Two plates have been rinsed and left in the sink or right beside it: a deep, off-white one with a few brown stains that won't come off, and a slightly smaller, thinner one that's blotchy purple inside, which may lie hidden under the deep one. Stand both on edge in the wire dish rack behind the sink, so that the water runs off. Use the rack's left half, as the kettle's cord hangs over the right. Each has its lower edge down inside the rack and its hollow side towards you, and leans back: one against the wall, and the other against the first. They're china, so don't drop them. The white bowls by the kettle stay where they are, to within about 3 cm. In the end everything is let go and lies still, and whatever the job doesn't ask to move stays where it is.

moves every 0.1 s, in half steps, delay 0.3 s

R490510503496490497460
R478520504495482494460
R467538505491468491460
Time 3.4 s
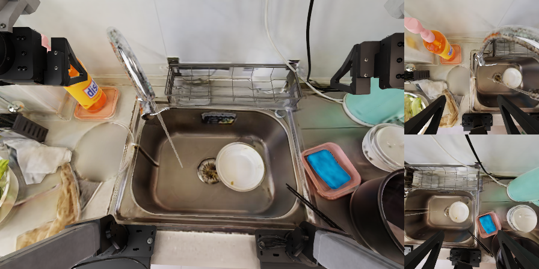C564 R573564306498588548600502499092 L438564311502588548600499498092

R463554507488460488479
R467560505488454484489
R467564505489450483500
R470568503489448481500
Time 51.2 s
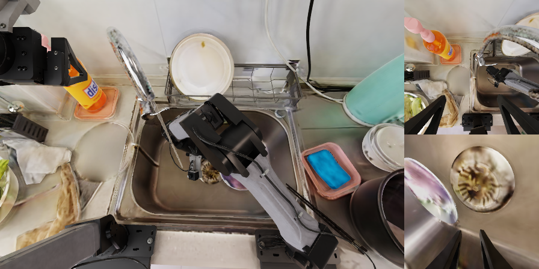C564 R511678312551586506417547531032 L438564311502588548600499498092

R550518466484500472500
R557526466486498471500
R562528467486498471500
R563530474489498474500
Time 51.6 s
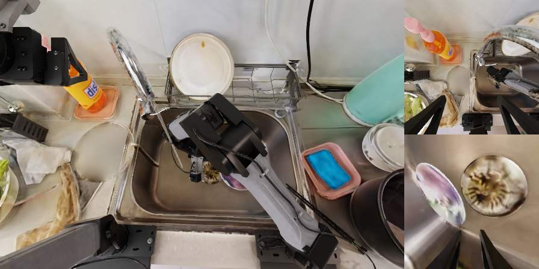C564 R514677309556583501420553528032 L438564311502588548600499498092

R564532475491498478500
R560532477492498479500
R554534482494498483500
R542538490496498487500
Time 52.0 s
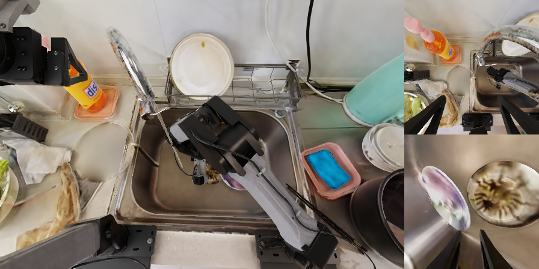C564 R518679307560580499423559525032 L438564311502588548600499498092

R538540490497498488500
R535538490497498490500
R535536490497498490500
R536536491497496490500
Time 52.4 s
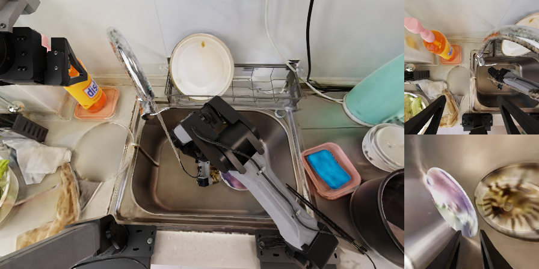C564 R522680305563578497425562525032 L438564311502588548600499498092

R534536492497496490500
R533534490497496488500
R530530489497498488500
R528526489497498488500
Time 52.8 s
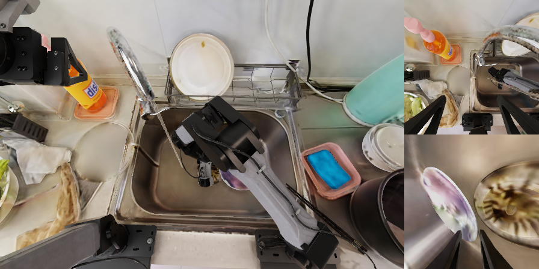C564 R523682305563578497425561525032 L438564311502588548600499498092

R527524491497498490500
R527522491497498490500
R527522491497498490500
R526522489497498490500
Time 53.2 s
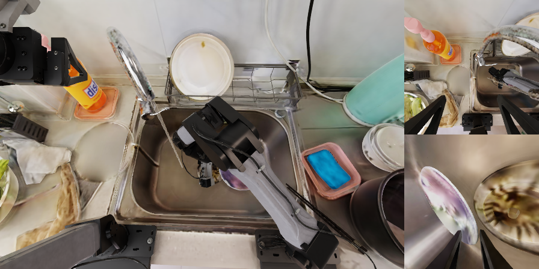C564 R524683305563578497425562524032 L438564311502588548600499498092

R526522489497498490500
R528522489497498488500
R528522489497498488500
R528522489497498488500
R528522489497498488500
R528522489497498488500
R522518491497498490500
R514510497
R505502502
hold
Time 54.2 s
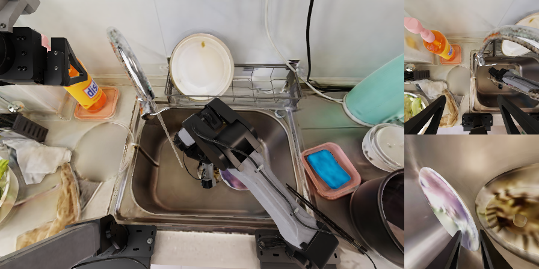C564 R526686304565576496427564523032 L438564311502588548600499498092

hold
hold
R489500505504500505494
R477502511507498510494
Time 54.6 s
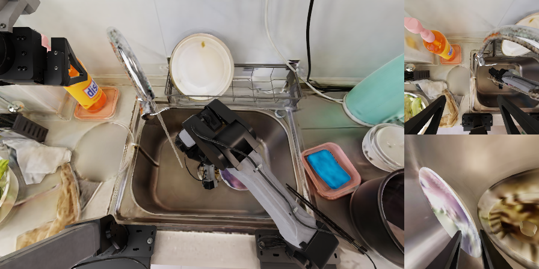C564 R527686304567575496428566523032 L438564311502588548600499498092

R478502511506498508470
R481498507505498506473
R487496504503500505489
R475508508507504514491
R470512511508506516492
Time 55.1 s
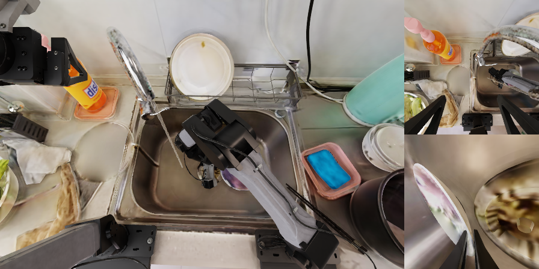C564 R527686305567574498428566522011 L438564311502588548600499498092

R469512509508504516492
R467512510509506518492
R467492505510508520492
R468472502510512524492
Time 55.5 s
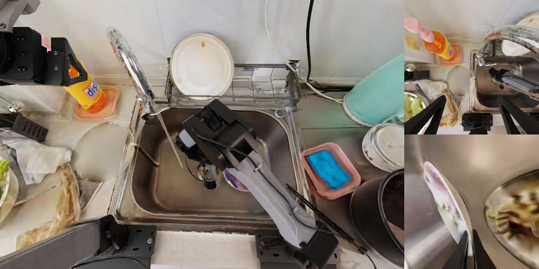C564 R529685304570572499430569520008 L438564311502588548600499498092

R468446498511516528493
R462428501516520532493
R462410501518524536494
R469396500518526536495
R482378495515526531495
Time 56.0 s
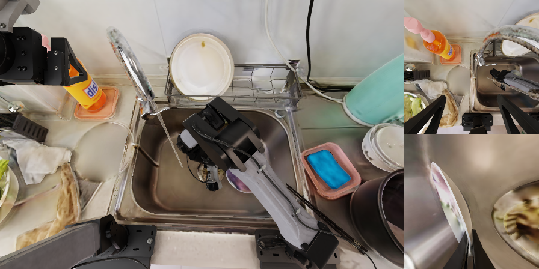C564 R530681302569572498430568521006 L438564311502588548600499498092

R494366492513526527495
R501364488511526526495
R506362481507528523495
R511360477504528522495
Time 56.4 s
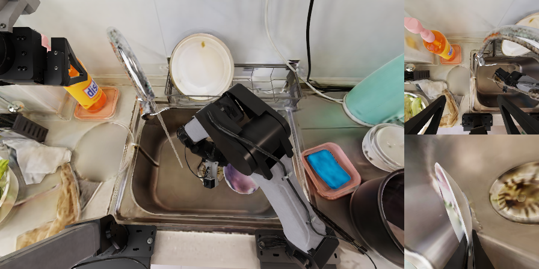C564 R527668302556583498422553535006 L438564311502588548600499498092

R512360474503530523495
R514364473499530525495
R512368474498532528495
R511374477496532529495
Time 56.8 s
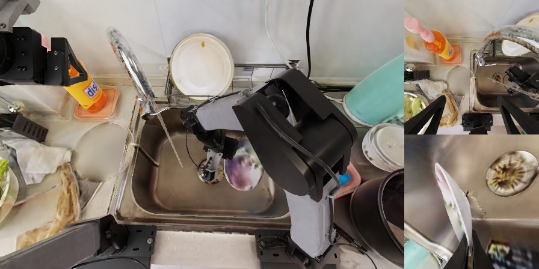C564 R527651304543590500421538549006 L438564311502588548600499498092

R503378483497532530495
R494380492501532533495
R487380497502532535495
R484384499502532537495
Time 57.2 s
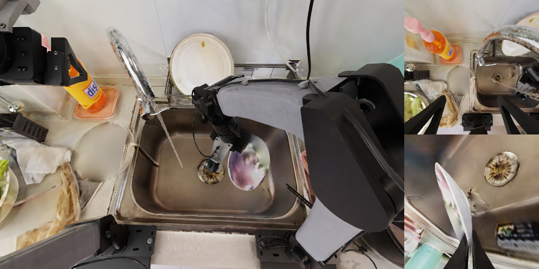C564 R530635304533594496426528560006 L438564311502588548600499498092

R484388499501534538495
R483388502501536542495
R480386505501538547495
R476386510501540548495
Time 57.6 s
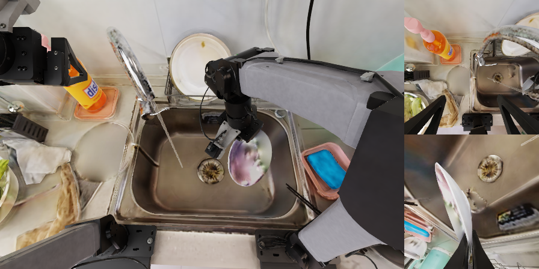C564 R531623306520598494433518572006 L438564311502588548600499498092

R470386512501540551495
R466390512500540554495
R462396514498540555495
R460404518498540555495
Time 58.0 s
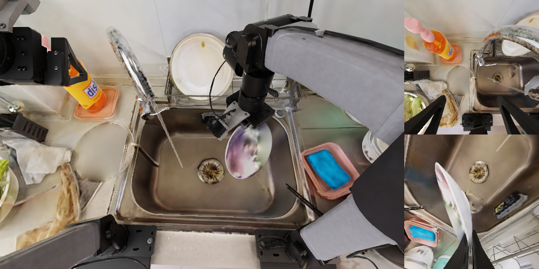C564 R532612311503600491445509583006 L438564311502588548600499498092

R456410519496540555495
R454418525494540556495
R452426530492540557495
R451430535492540560495
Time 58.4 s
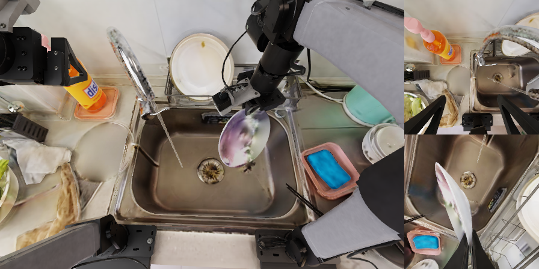C564 R532602316484599493461500592006 L438564311502588548600499498092

R448428539494540561495
R445424543495540563495
R442420546498540563495
R443420552500540564495
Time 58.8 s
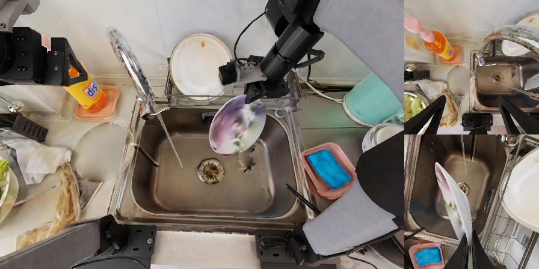C564 R531597322466594495480498598006 L438564311502588548600499498092

R444420559503540565495
R443418566506542566495
R444418568508540565495
R447426555509528556495
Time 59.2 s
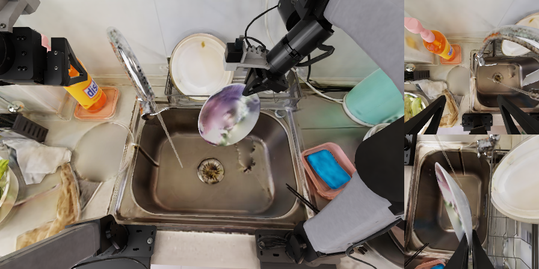C564 R530595326450587498501503600006 L438564311502588548600499498092

R450432547509524554495
R453434541509522551495
R455434540509520551495
R458426536514516547495
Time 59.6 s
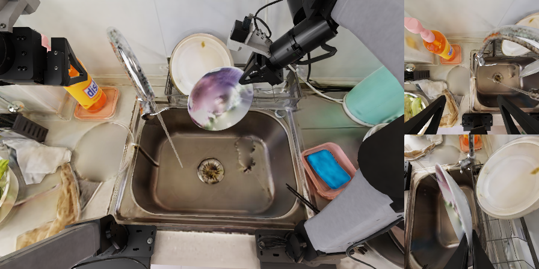C564 R528592333439579508520506598006 L438564311502588548600499498092

R458418536518514545495
R459416534519512544495
R460412533519510544495
R462406532522510545495
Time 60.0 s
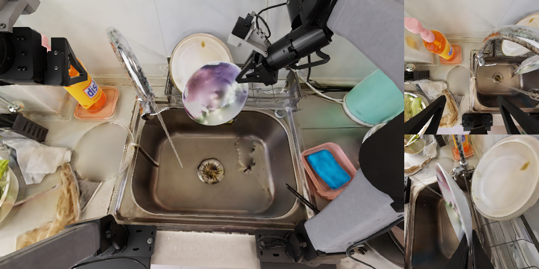C564 R526594337434574512531512594006 L438564311502588548600499498092

R464402527525506541495
R465404519525502537495
R465398515526496534495
R466396512527494533495
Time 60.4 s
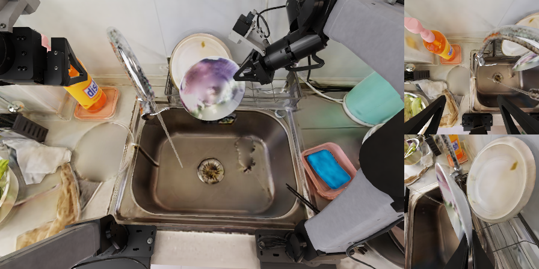C564 R525595340431570516538516591006 L438564311502588548600499498092

R465398510529494532495
R467398510529494532495
R467398510529494532495
R466398508528492531495
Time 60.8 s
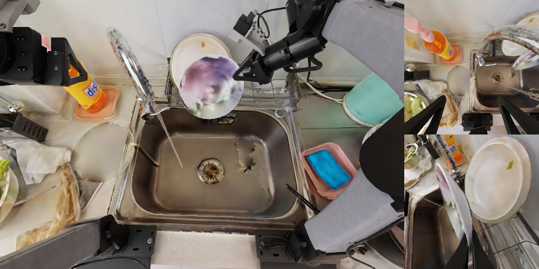C564 R525596341430569517540518590006 L438564311502588548600499498092

R466398508528492531495
R468396507528492531495
R468396507528492531495
R468396507528492531495
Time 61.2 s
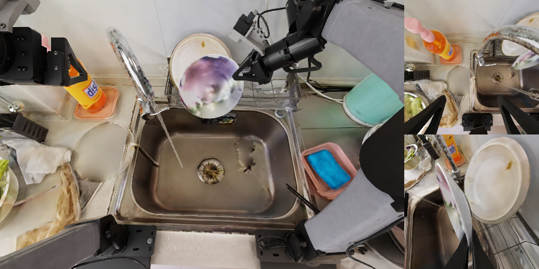C564 R525596341430569518540518590006 L438564311502588548600499498092

R466398508528492531495
R468398507528492531495
R468400507528492529495
R470406506525492528495
R471408505525492528495
R471408505524494526495
R472410507524494526495
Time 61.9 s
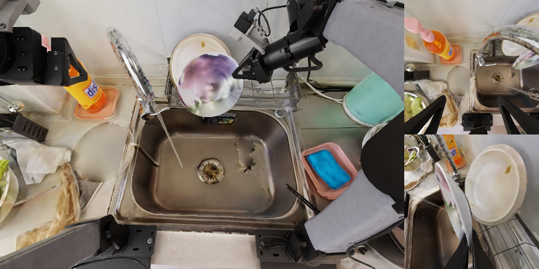C564 R525594341429568519540517590006 L438564311502588548600499498092

R472410507524494526495
R472410507526492525495
R472410507526492525495
R472410507526492525495
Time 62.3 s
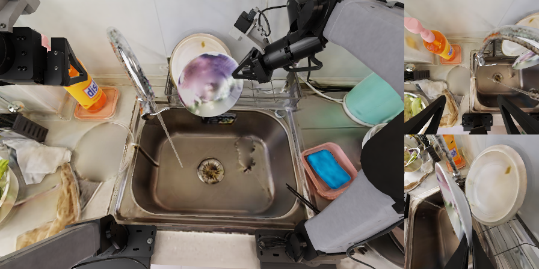C564 R524594341428567518540518590006 L438564311502588548600499498092

R472410507526492525495
R472410507526492525495
R474416506523492524495
R476430505518494522495
R481454503511494517495
R485474501504496513495
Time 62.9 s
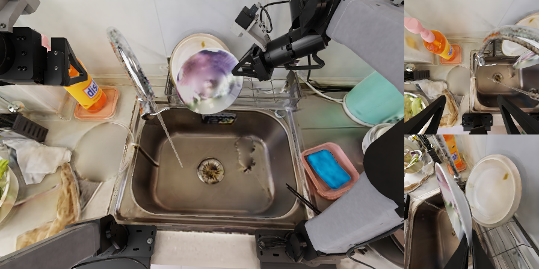C564 R524590342427565521539515591006 L438564311502588548600499498092

R487482500503496512495
R487482502503496512495
R487482500503496512495
R487484500502496513495
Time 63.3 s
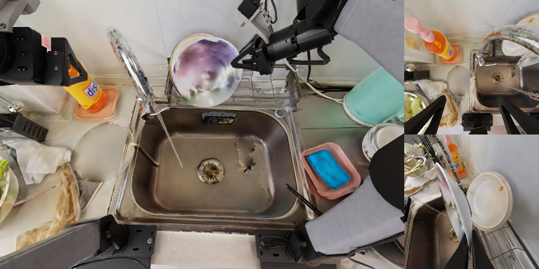C564 R523585342424561524538511592006 L438564311502588548600499498092

R487484500502494513495
R486484498502494513495
R487484497501494511495
R488484499501496511495
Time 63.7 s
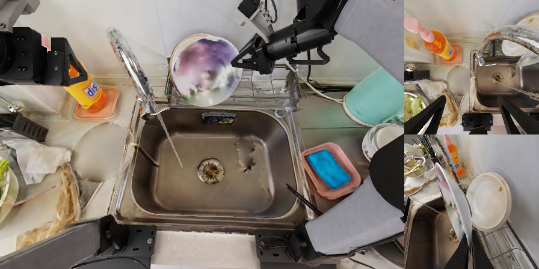C564 R523585342424560524538511592006 L438564311502588548600499498092

R488484499503496510495
R488486499501496511495
R488486499501496511495
R488484499501496511495
R487478504503500516495
R485472510505506524495
R482462522511514530495
R479458530513518536495
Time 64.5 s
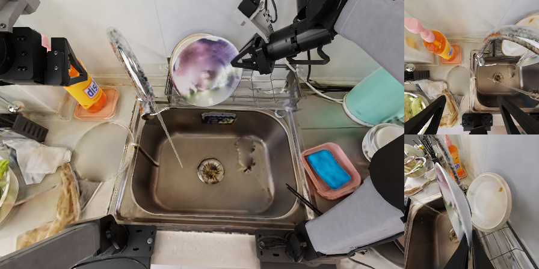C564 R522585342424560524538511592006 L438564311502588548600499498092

R475460548517522539495
R471462563520524541495
R472470570522526540495
R476474570524526540495
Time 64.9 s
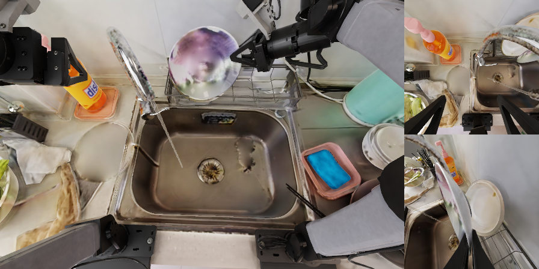C564 R522582345422552534546512588006 L438564311502588548600499498092

R478492564521524534495
R482512562519522529495
R489538554512520521495
R494568547506518513495
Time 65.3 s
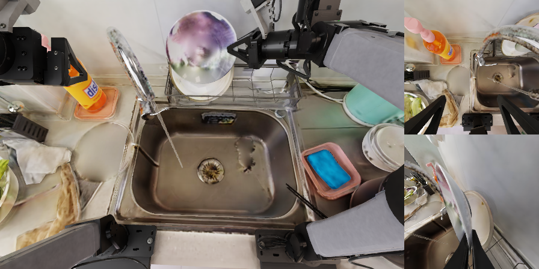C564 R520582353420538547556517581006 L438564311502588548600499498092

R496590538496514506495
R495598527492512502495
R495586518491508500495
R495574512489506501495
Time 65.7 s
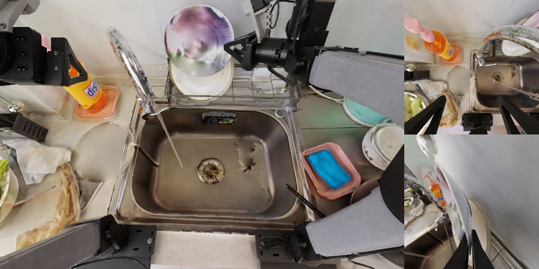C564 R519586358421528554560521577006 L438564311502588548600499498092

R493566508488504499495
R494566505487502500495
R494568501484502499495
R494574496482502500495
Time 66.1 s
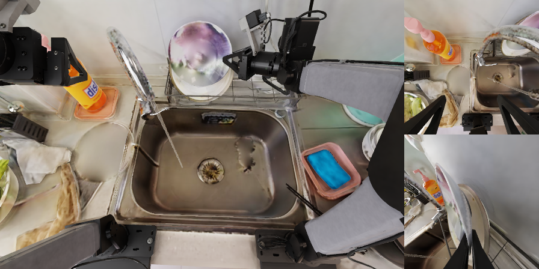C564 R519596358422532554562528573006 L438564311502588548600499498092

R492574493479500499495
R493576490478500500495
R493574490478500500495
R493572490479500499495
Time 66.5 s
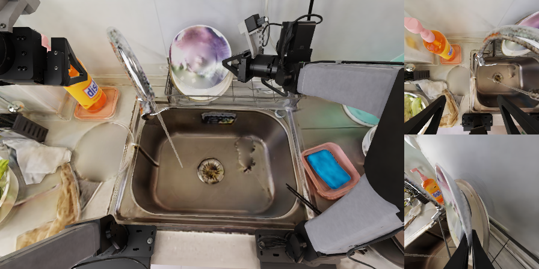C564 R519599358422534553562531572006 L438564311502588548600499498092

R492568493484500499495
R493568495487498500495
R498558487485500501495
R504546480480500501495
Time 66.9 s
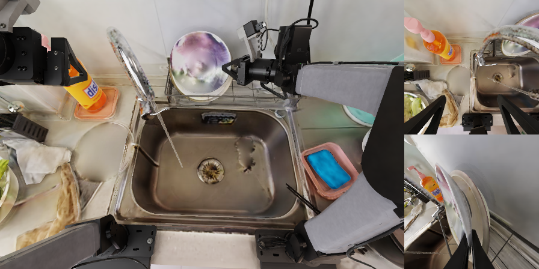C564 R520602357422537551563535570006 L438564311502588548600499498092

R504542480482500500495
R498540483484498499495
R497534486490498498495
R497530488493498499495
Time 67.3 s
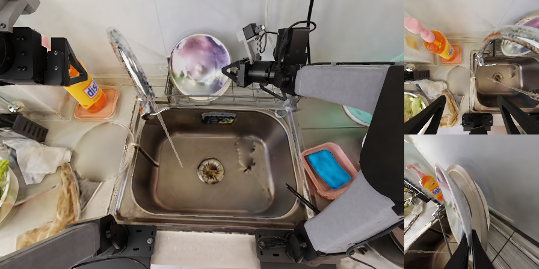C564 R520605356422539550562538568006 L438564311502588548600499498092

R496530491493498499495
R496530491493498499495
R496528491495498498495
R496528491495498498495
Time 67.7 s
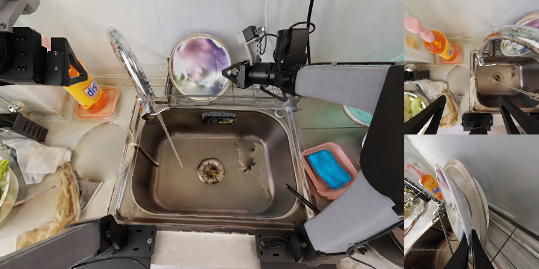C564 R520606356422540549562540567006 L438564311502588548600499498092

R496528491493498499495
R496528491493498499495
R496530491493498499495
R496530491493498499495
R496528491495498498495
R496528491495498498495
R500532496495502494517
R503534501496506491517
R503534501496506491513
R505534502496508491500
R514524493493508490500
R523514484493508490500
R531498473493506490500
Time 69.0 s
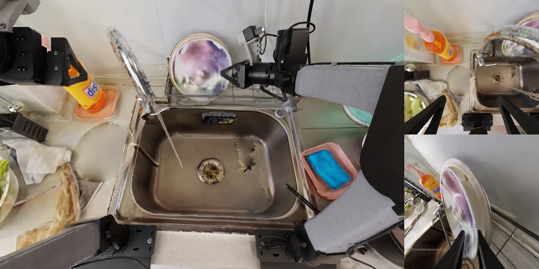C564 R520606355422540548562541567021 L438564311502588548600499498092

R537488466494506492500
R545508451489504492500
R543530434484500495500
R539544416480496496500
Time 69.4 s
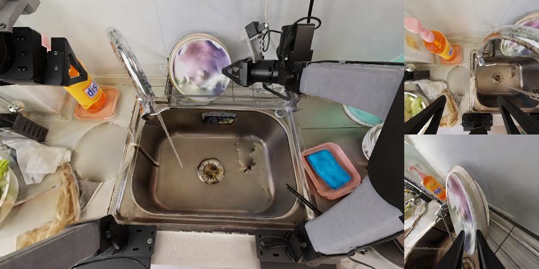C564 R522601354423540550564540566021 L438564311502588548600499498092

R536544406481496498500
R527538420486494498500
R522528427491494500540
R520528437491494500540
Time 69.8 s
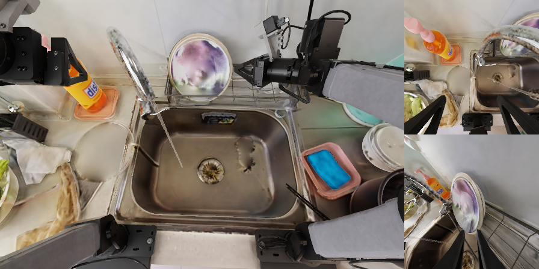C564 R529595347425540552565538565021 L438564311502588548600499498092

R518536438488494499540
R514538446488494499531
R508540454487494500522
R506544457487496500506
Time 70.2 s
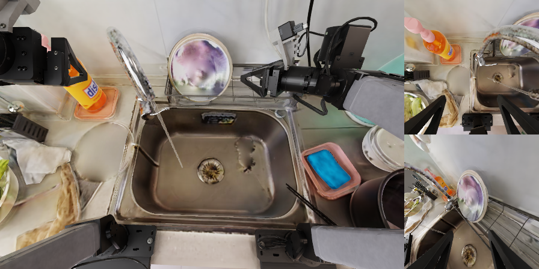C564 R534592338424538552564537567065 L438564311502588548600499498092

R503544461487496500500
R502544463487496500500
R503540465487496500500
R503542465487498500500
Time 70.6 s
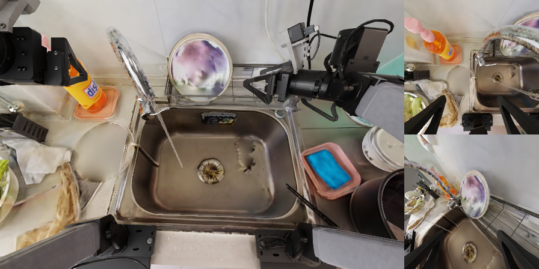C564 R536590334423536552563536568091 L438564311502588548600499498092

R503544465485498501500
R501546470484498499500
R500548478484498499500
R497550481484498499500
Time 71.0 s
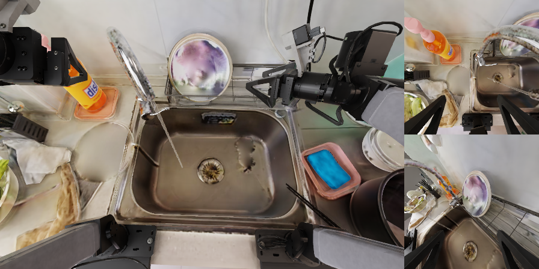C564 R537588331422535552563536569091 L438564311502588548600499498092

R498548483484498499500
R498548483484500499500
R499548485484500499500
R499548485484500499500
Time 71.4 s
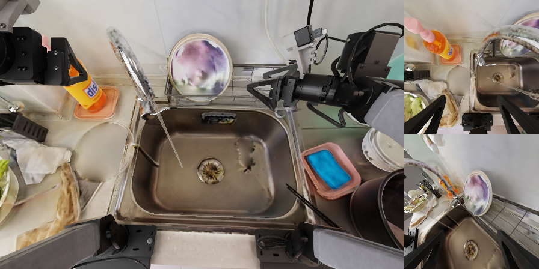C564 R537588330422535552562536570091 L438564311502588548600499498092

R499548485484500499500
R499548485484500499500
R499548485484500499500
R499548485484500499500
R499548485484500499500
R500544487487500500500
R501532493490500498500
R502522499493500499500
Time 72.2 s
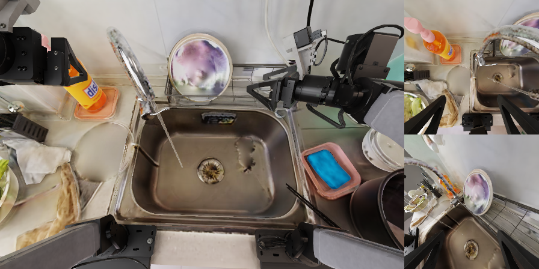C564 R537589329422536551562537569091 L438564311502588548600499498092

R504518503
R502516504
R503516505
R503516505
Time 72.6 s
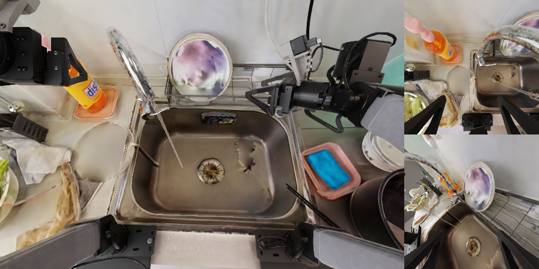C564 R537592327422538549562539568091 L438564311502588548600499498092

R502516504
R503516505
R503516505
R503516505
R503516505
R503516505
R502514504
R502510504
R501504502
R503504501
R503504501
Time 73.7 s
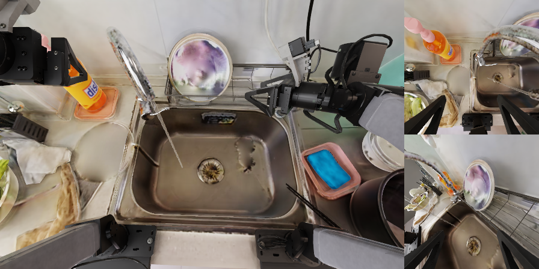C564 R537593327421538549561540568091 L438564311502588548600499498092

R501504502
R501504502
hold
R501504502
